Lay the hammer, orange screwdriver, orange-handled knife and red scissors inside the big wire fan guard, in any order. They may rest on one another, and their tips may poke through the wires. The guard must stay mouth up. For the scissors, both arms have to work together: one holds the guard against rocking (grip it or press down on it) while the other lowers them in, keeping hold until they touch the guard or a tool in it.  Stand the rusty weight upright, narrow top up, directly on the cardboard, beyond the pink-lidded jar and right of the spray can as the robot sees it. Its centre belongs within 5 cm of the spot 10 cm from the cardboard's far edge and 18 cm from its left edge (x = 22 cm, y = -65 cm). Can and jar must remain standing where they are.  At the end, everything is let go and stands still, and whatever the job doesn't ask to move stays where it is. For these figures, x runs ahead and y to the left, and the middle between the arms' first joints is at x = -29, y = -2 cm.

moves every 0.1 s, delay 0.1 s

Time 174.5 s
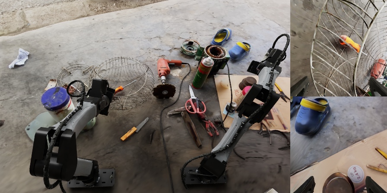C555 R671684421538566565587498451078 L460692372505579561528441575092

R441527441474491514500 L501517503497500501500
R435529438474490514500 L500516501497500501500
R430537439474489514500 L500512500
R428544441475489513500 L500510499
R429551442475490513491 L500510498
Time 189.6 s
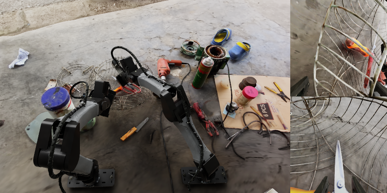C555 R470698417452570552570495571037 L460699373503582558529444578092

R542447472496507500500 L499485477495501500500
R551464466493509499500 L499474469495504501500
R555478464491510498500 L500464467497506502500
R559492462489511497500 L506462467498518509500
R562497462490511497500 L512461470499530514500
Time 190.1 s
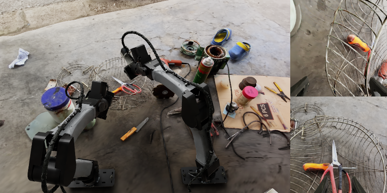C555 R486671406452567557575497566037 L459692366503583556533447578092

R562504462491512498506 L517470474499537518492
R561509463492511498506 L520478476498541520492
R558517465492511498506 L522491475496543521485
R557522467493511499500 L522496474495544521489
R556529468494511499500 L522501474495546521483
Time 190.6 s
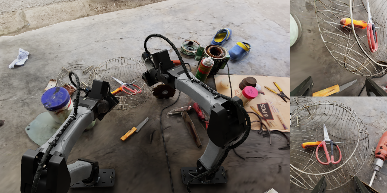C555 R511667390460571558583501556044 L464685356507586550573461556078

R557532468495511499500 L523502474496549520488
R557536468496511499506 L524506474496551520480
R557539468497510499506 L526510474495553519486
R559544466497510498500 L527516473495555517482
R559547465497509498500 L527521472494555516488
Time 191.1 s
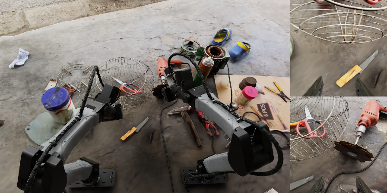C555 R536678375470573562591502542050 L472689347510592539599487503048

R558550466498508497500 L526525470493555514494
R556551467499506498500 L526527468491555512500
R546548476500506498500 L526529473492547508500
R537544483500505499500 L526529478493540505500
R518540491497501499500 L519530484494526502500
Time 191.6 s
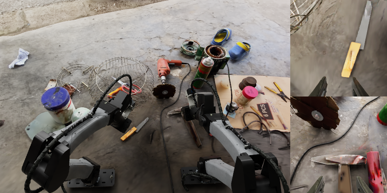C555 R562696361484574566597499525050 L480700337511597521582503443039

R506540493494499500500 L513528489496516499500
R498529497494497500500 L509517494498508497500
R497521496495497501500 L509506497499504496500
R497512497496498501500 L511498500500503495500
R497512496496498501500 L510497499499502495500
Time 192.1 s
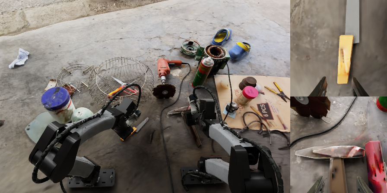C555 R565704360485575565597499523050 L481709333510598515572503430039

R498514494495498500500 L509498498499502496500
R498514493494498500500 L508498497499502496500
R498513492494498500500 L507498498499501497500
R499509494496499501500 L505498498
R499506495497499500500 L503498499
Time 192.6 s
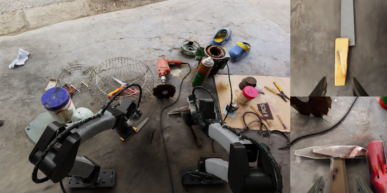C555 R565706360484576564597500525050 L483709333513598514571501429039

R500505496 L502498500
R500503497
R500502498
hold
L500499501
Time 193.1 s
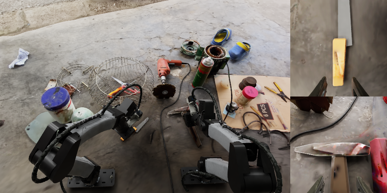C555 R565707359484577562597500526050 L484709333514598514570500429039

L500499501
hold
L500499502
hold
hold
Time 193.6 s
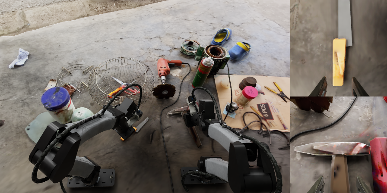C555 R565708359484577562597500526050 L484709333514598514571500429039

hold
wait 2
R499502508503501500500 L502506504501500499500
R498505516505500500500 L506512507503500498500
R498510517505500500500 L505518507
R497510516505500500500 L503523502501500500500
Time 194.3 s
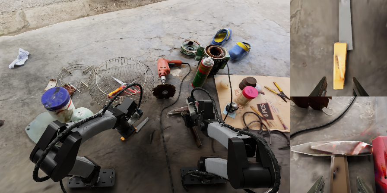C555 R565710359484578561597500526050 L485709334515598515571501429039

R497507514505501500500 L500523498
R497505512504501500500 L499520497499500501500
R498503510504501500500 L498516496498500501500
R499502507503501501500 L497514495
R499500506 L496511495
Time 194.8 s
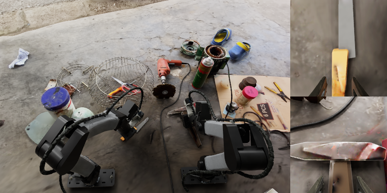C555 R564716361483578560596501527050 L486715335515598516571500429039

R499498505 L496510495
R500498504 L496508495
R500498503 L496508495
R500498503 L496508494
R500498503501502500495 L496508494
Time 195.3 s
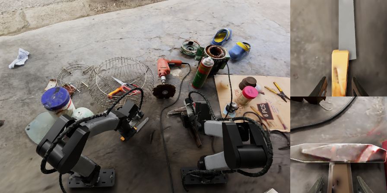C555 R564717362483578561596500527050 L486716335515598516571501429039

R500498503501501500495 L496507495
R500499503 L498503498
R500499503 L499502499
R500499502 L500502498
R500499501 L500502498
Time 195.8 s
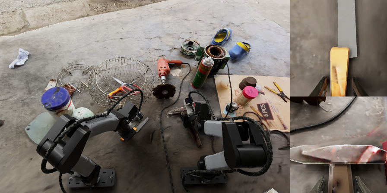C555 R564717362483577561597501526046 L485717334514598515571500429039

R500499501500500500494 L500502498499501501492
R500499501500500500494 L499502499499500501492
L499502498499500500495
L499502498
L499502498
